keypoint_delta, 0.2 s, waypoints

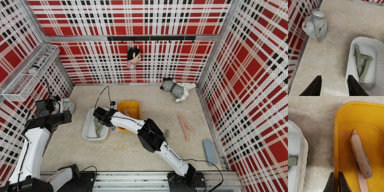R -185 821 479, 6 80 59, 99 -12 7, 6. L -453 677 408, -13 78 61, 98 0 21, 42. Camera 902, 0 77 64, 100 0 0

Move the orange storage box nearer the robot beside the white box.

R493501482521491510510491506 L500500500505500501496500499
